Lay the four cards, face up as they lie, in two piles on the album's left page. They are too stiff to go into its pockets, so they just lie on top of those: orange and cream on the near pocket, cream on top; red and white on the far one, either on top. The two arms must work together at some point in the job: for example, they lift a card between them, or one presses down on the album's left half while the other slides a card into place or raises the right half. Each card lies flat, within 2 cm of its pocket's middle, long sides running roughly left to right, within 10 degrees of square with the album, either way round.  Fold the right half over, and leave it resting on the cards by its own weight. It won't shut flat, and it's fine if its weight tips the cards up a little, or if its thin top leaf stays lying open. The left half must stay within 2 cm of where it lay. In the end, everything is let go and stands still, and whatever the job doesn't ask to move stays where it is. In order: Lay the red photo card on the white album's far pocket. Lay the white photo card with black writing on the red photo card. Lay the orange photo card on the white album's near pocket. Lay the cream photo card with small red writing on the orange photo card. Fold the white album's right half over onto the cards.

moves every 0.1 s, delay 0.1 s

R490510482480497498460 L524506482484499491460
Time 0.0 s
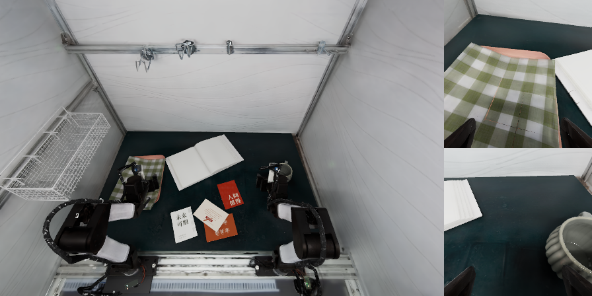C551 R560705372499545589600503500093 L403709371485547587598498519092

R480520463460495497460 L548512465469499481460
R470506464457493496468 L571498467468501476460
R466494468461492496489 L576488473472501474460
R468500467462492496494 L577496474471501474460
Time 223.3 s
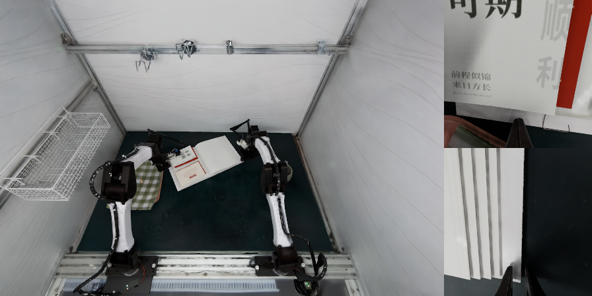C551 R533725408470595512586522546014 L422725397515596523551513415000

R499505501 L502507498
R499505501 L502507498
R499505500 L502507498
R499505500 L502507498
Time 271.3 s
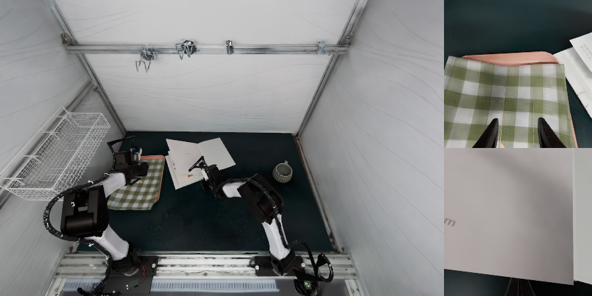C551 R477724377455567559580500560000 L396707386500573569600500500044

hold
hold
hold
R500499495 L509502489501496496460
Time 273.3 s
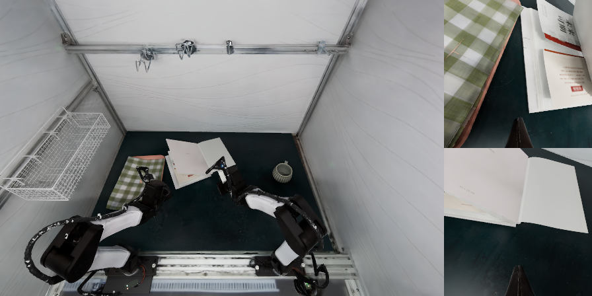C551 R501701364458562566584498555000 L432714356502567574585460534000

R515493467493493499500 L510516514502491498500
R512496469494493499500 L511508517504494498500
R508500471494493499500 L510501516505496498500
R502505475494493499500 L506503512504496499500
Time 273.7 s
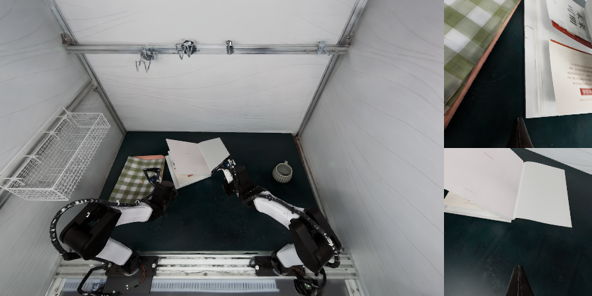C551 R506696360459563566584497555000 L436720360499567574583459538000

R498507478494493500500 L502506509503496500500
R497508480494493500500 L501508507502497501500
R496507481495493501500 L500508506502497501500
R496506482496494501500 L500506505
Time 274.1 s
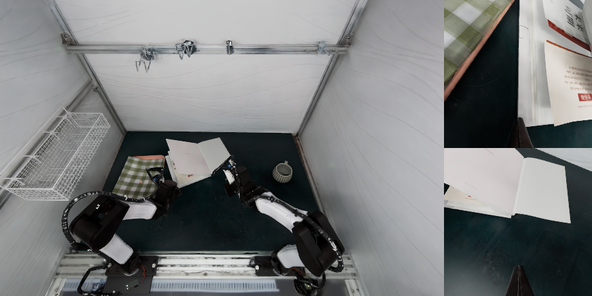C551 R507696359459565565583497555000 L438722362498566575582459539000

R495505482496494502500 L502506505
R495503485497495501500 L502506505
R496501490498496501500 L501505504
R497500494 L499503502
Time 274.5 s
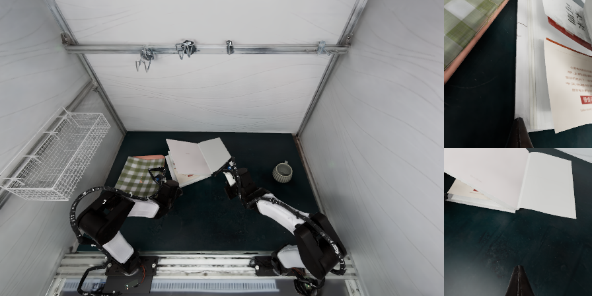C551 R507697356456566561581500558000 L439724364498566575582458539000

R498501496 L498502501
R499501498 L498502500
L497503499
L497504499
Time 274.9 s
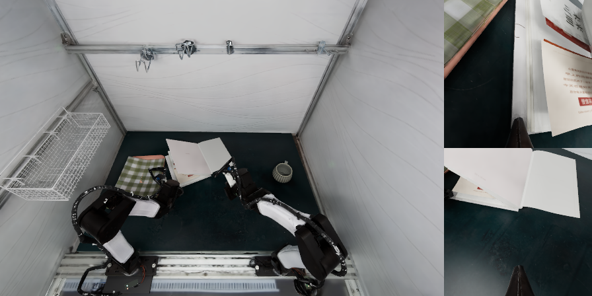C551 R506697355455566560581500559000 L439723364498565576582457539000

L497504498
L498502498
L498502498
L498502498
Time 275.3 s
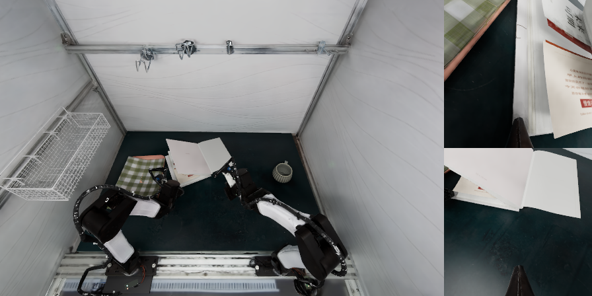C551 R506697355455566560580500559000 L439724364496565576582458540000

L499502498
L499502498
L499502498
L499502498
L499502498
L499502499
L499502499
L499502499
L500502499
L500502499
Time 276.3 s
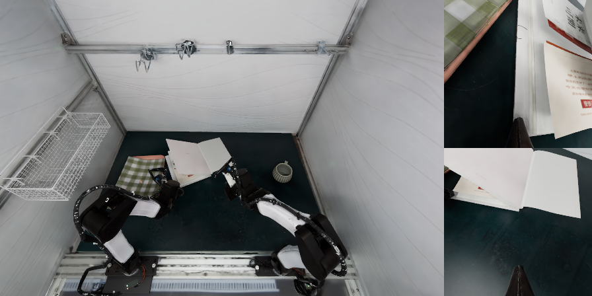C551 R506697355455566560580500559000 L439724364496564576582458540000

L500502499
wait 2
L503502501
L507502504
L507502504
L509502505
L510503505
L510503504498502499500
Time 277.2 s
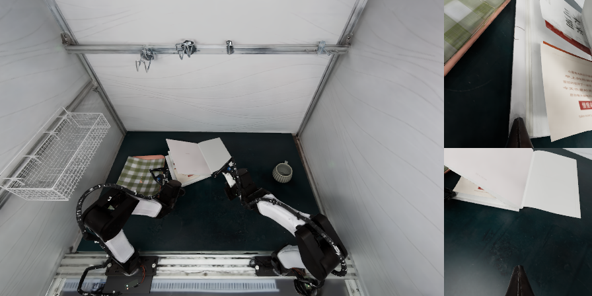C551 R506697355455566560580500559000 L440724366495563577581458540000

L510503503497502499500
L511503502497502499500
L512503502497502499500
L514503501497502499500
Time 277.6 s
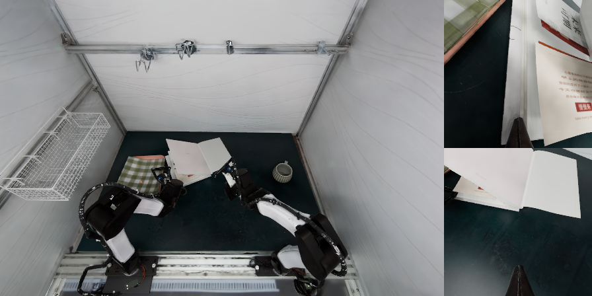C551 R506697355455566560580500559000 L441724367494563577581458540000

L512503501497502499500
L511503501497503498500
L512503501497503497500
L512503501497504497500
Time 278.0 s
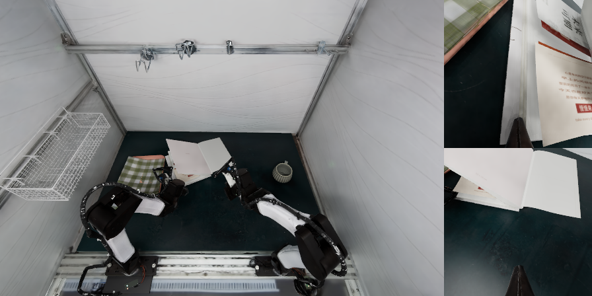C551 R506697355455566560580500559000 L441724367492563577581459542000

L512503501497504497500
L512502501498504497500
L512502501498504497500
L512502501498504497500
L512503501497504497500
L511502501498504497500
L511502501498504497500
L512502501498504497500
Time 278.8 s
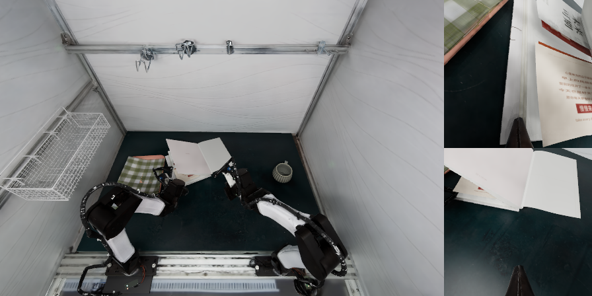C551 R506697355455566560580500559000 L441724367492563577581460542000

L512503501498504497500
L511501501498504497500
L511500500498504497500
L510499500498504497500
L510499500498504497500
L510499500498504497500
L510499500498504497500
L510499500498504497500
L510499500498504497500
L510499500498504497500
L510499500498504497500
L510499500498504497500
L510499500498504497500
L510499500498504497500
L510499500498504497500
L510499500498504497500
L510499500498504497500
L510499500498504497500
L509498501498504497500
L509497502498504497500
L509496502498504497500
L509495502498504497500
L509495502498504497500
L509495502499504496500
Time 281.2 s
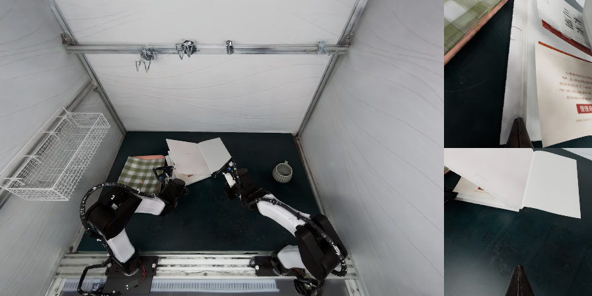C551 R506697355455566560580500559000 L441724367491564576582461542000

L509495502499504496500
L509495502499504496500
L509495502499504496500
L509495502499504496500
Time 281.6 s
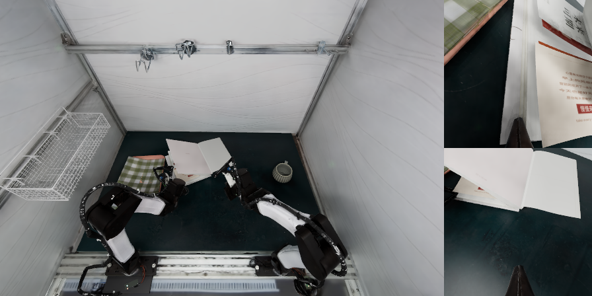C551 R506697355455566560580500559000 L441724367491564576582461542000

L509495502499504496500
L508495502500503497500
L508495502501503497500
L507496502501502498500
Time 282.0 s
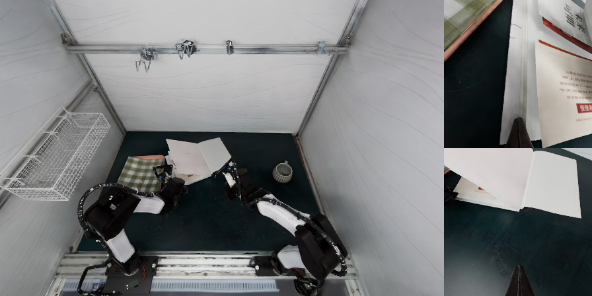C551 R506697355455566560580500559000 L442724366494566575582460542000

L505496502
L503496503
L502496503
L502496502
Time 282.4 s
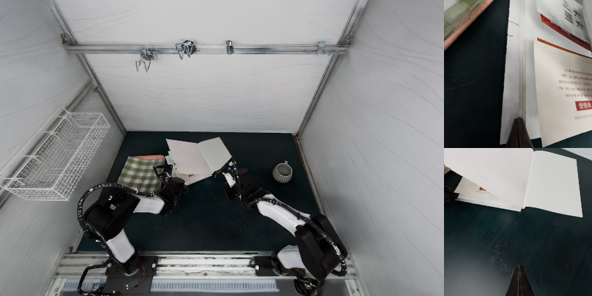C551 R506697355455566560580500559000 L443724366496567574582459541000

L501496502
L500496503
L498496503
L497497503502498501500
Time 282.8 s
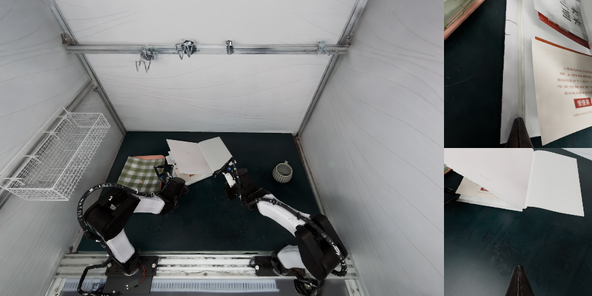C551 R506697355455566560580500559000 L444723366497567574582459540000

L497497503502498501500
L497497503
L497497502
L497497502
L497497502
R500500500500500500540 L492496496
R500500500500500500540 L487494490
R500500500500500500540 L483491486
R500500500500500500540 L480495482
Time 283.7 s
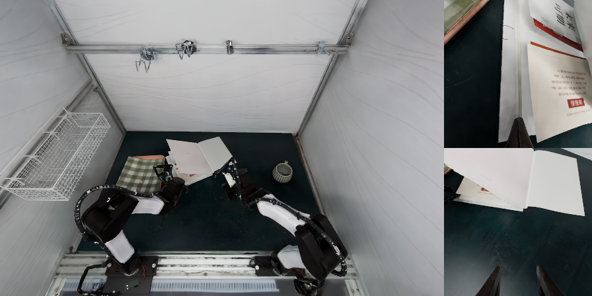C551 R506697355455566560580500559046 L444719366499563577581455538000

R500500500500500500534 L479503480497499503500
R500500500500500500515 L479510479494499504500
L479513480493499504500
L481513482493499504500
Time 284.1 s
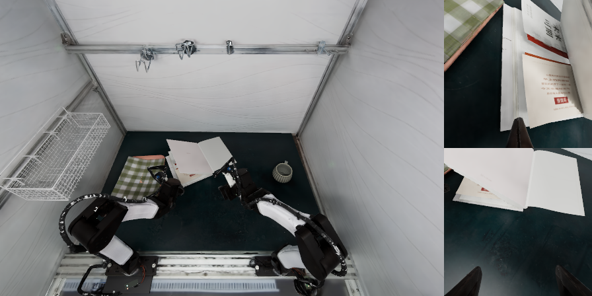C551 R506697355455566560580500559079 L442714364500560580580452536000

L481515480492499504500
L481517479491500505500
L482518479491500505500
L484519481491500505500
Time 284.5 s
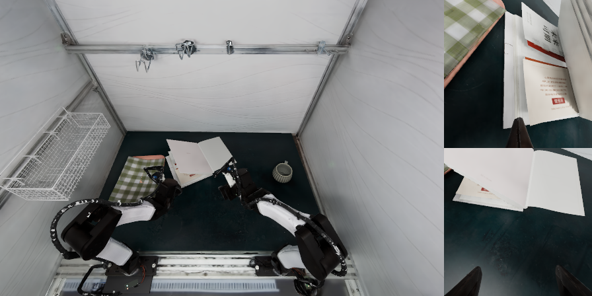C551 R506697355455566560580500559079 L440712363500559581580452535000

L486521483491500505500
L486522484491499505500
L486522484491499505500
L486522484491499504500
L486522484491499504500
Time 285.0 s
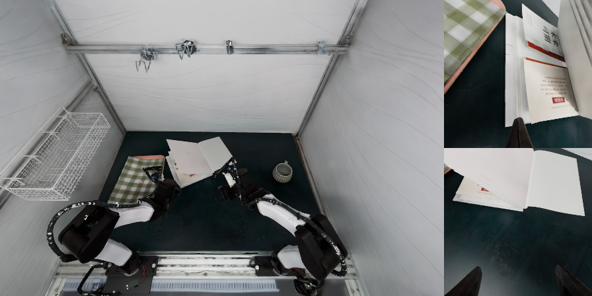C551 R506697355455566560580500559079 L439713362500560580581453536000

L489519487492499504500
L494511492495500502500
L498505497
L499502498
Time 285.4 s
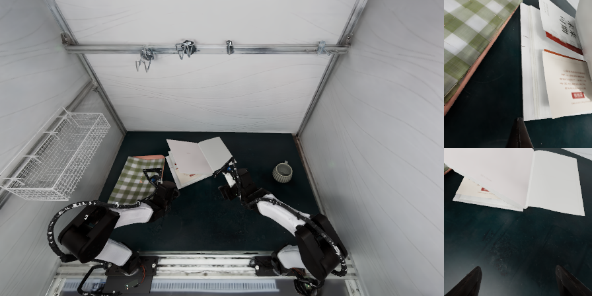C551 R506697355455566560580500559079 L437717359497565576582458539000

hold
hold
L495491492500506505540
L489482484499513509540
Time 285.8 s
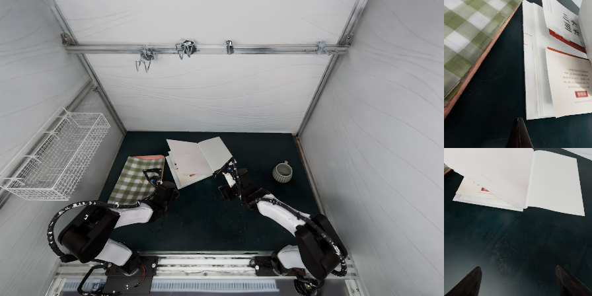C551 R506697355455566560580500559079 L436717358497566575583459539013

L484475477499518513540
L483475475498521516540
L485482471495523518534
L485487468492524520516
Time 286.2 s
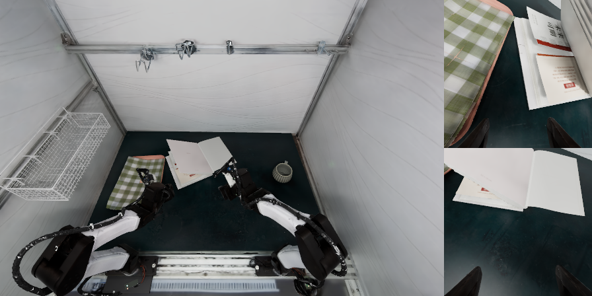C551 R506697355455566560580500559079 L430705352503563578591467523078

L491497475492519515500
L496505483492513511500
L502510491493508506500
L502507496496504503500
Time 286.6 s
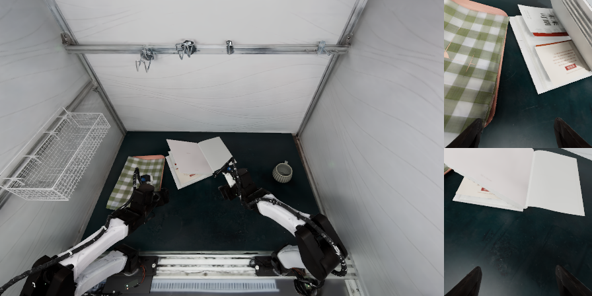C551 R506697355455566560580500559079 L427704346506567574597479511079

L502503500498502501500
L502501502
L501500502
L501497502
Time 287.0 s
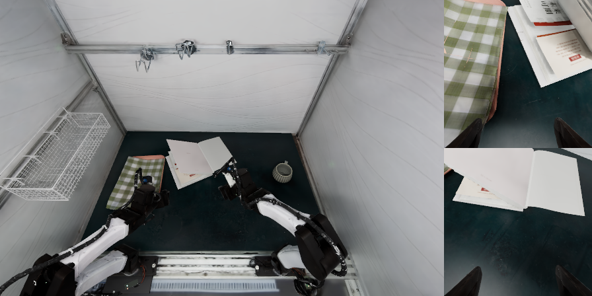C551 R506697355455566560580500559079 L427706346506569572598481510079

L501495503
L501495503
L501496503
L501496503
L500497502
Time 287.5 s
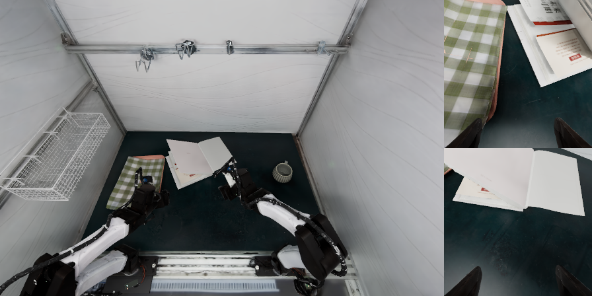C551 R506697355455566560580500559079 L427705346507569572598481509079

L500498502
hold
hold
hold
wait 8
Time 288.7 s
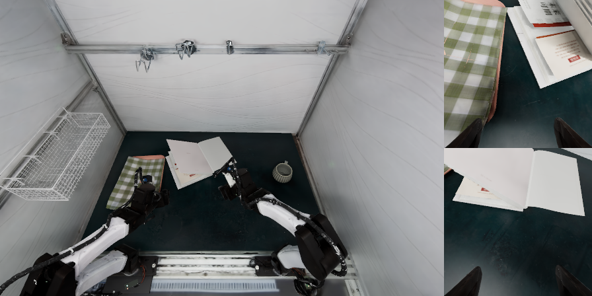C551 R506697355455566560580500559079 L427705346507569572598481510079

hold
hold
hold
hold
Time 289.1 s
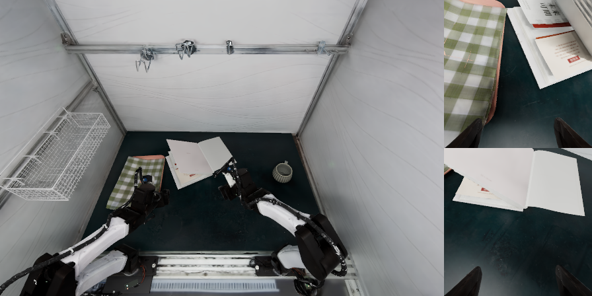C551 R506697355455566560580500559079 L428705346507569573598480509079

done
